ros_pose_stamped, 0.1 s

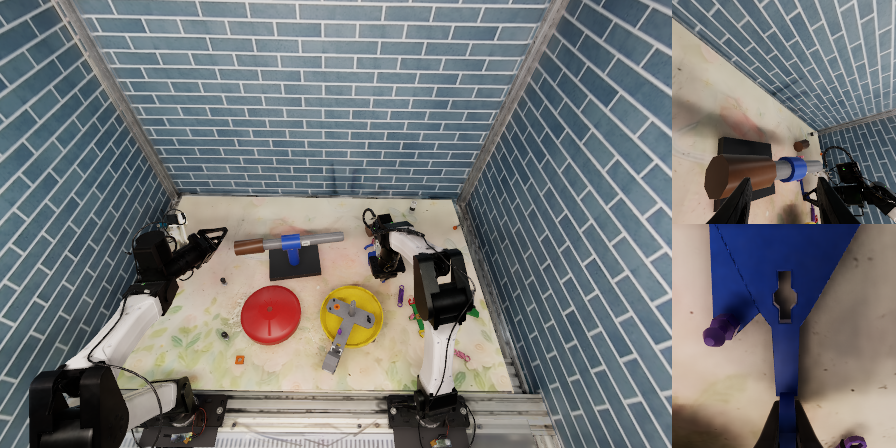R 374 -228 18, 0 0 -100, 15 -99 0, 9. L 381 246 231, 83 -48 -27, -5 -54 84, 45. Camera -108 -59 899, 63 -1 -78, 0 -100 2
right_pose: {position: {x: 0.3743, y: -0.2281, z: 0.0175}, orientation: {x: -0.997, y: -0.074, z: 0.001, w: 0.001}}
right_gripper: {position: 0.0086}
left_pose: {position: {x: 0.3808, y: 0.2464, z: 0.2311}, orientation: {x: 0.769, y: 0.209, z: 0.425, w: 0.430}}
left_gripper: {position: 0.0454}

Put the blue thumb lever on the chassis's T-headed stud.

right_pose: {position: {x: 0.3729, y: -0.2289, z: 0.0253}, orientation: {x: -0.997, y: -0.074, z: 0.005, w: -0.003}}
right_gripper: {position: 0.0000}
left_pose: {position: {x: 0.3808, y: 0.2465, z: 0.2311}, orientation: {x: 0.769, y: 0.209, z: 0.425, w: 0.430}}
left_gripper: {position: 0.0463}
